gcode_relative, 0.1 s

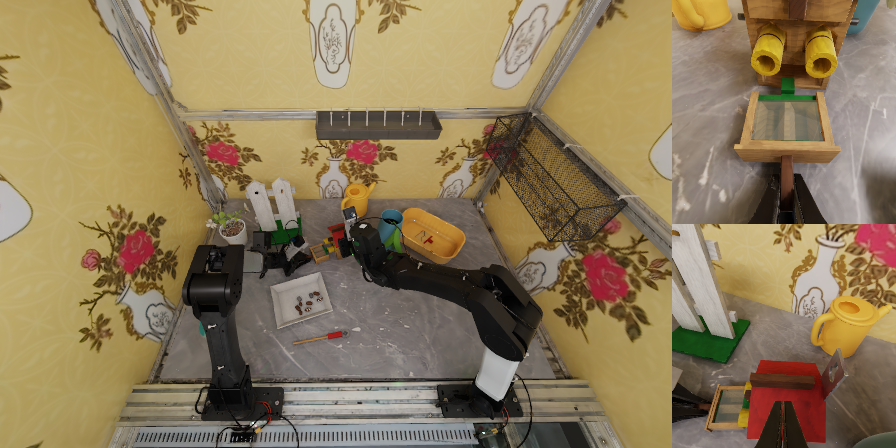R 439 28 175, 87 33 -38, 37 -93 5, 0. L 435 170 14, 35 -80 -49, -91 -40 0, 8. Camera -59 61 802, 64 0 -77, -1 -100 -1

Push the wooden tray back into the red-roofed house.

T1 G91 G1 X2.1 Y0.8 Z-1.8 A0.1 B-0.1 C-0.1 S0.0
T2 G91 G1 X0.0 Y0.0 Z0.0 A0.0 B0.0 C0.0 S0.0
